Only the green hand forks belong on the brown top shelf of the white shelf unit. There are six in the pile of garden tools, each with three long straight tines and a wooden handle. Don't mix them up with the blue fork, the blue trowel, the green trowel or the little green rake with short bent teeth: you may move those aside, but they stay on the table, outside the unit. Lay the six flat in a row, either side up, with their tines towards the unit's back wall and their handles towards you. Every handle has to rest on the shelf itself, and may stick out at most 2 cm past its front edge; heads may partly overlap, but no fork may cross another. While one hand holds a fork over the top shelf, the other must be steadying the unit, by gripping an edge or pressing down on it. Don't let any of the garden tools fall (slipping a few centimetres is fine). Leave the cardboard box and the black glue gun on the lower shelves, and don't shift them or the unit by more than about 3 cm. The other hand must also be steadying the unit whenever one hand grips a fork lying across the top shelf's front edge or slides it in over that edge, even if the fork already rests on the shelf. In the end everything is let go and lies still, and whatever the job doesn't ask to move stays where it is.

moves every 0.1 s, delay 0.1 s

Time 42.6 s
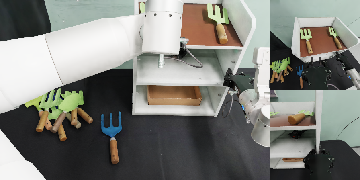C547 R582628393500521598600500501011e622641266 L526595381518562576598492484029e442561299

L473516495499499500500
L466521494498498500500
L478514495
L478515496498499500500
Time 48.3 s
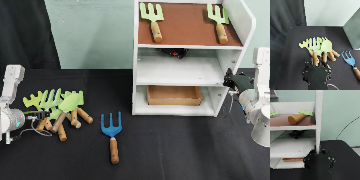C547 R582628393500521598600500501011e622641266 L426663374507571570600491498032e422576258

L500511504
L500509503
L500509503
L501510503
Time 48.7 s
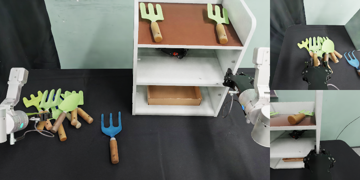C547 R582628393500521598600500501011e622641266 L426667376507571570600491498034e423578262

L500508502
L500507502
L500507502
L501508502
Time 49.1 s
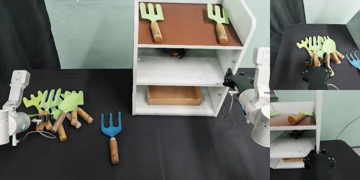C547 R582628393500521598600500501011e622641266 L426671378507571570600491498034e424580265

L500506501
L500503500
hold
hold
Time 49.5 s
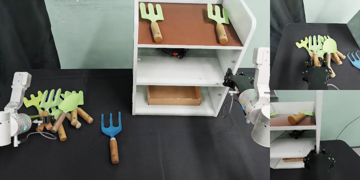C547 R582628393500521598600500501011e622641266 L426673378507572569600491498034e424580266

hold
L500500500500500500465
L500500500500500500465
L500500500500500500477
L500500500500500500479
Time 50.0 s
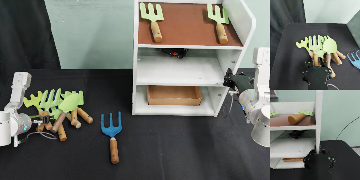C547 R582628393500521598600500501011e622641266 L426673378507572569600491498021e424580266

L500500500500500500479
L500500500500500500479
L500487500
L500474500
L499457503
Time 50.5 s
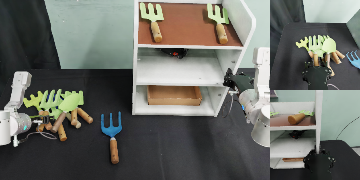C547 R582628393500521598600500501011e622641266 L427671377508572569600491498021e424579265

L499450503
L499465504
L499485503
L500498500
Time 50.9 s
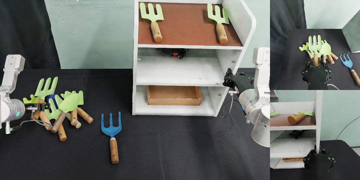C547 R582628393500521598600500501011e622641266 L427657378508572569600491498021e423576260

L499498500
L499498500
L499498501
L499499501
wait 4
L513481508501500500490
L525462517503500500490
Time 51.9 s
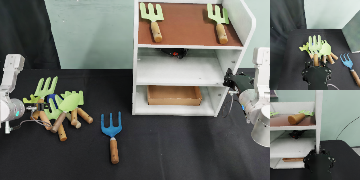C547 R582628393500521598600500501011e622641266 L427656378507572569600492499021e423576260

L533448522505501499490
L533449520504501500490
L533449519504501500490
L534449518504502500490
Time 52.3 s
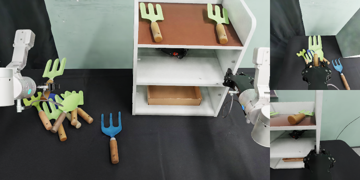C547 R582628393500521598600500501011e622641266 L438638385507569572600492499021e423574261

L533449516504502500490
L534449515505501500490
L535450514504501500490
L536450513504502500490
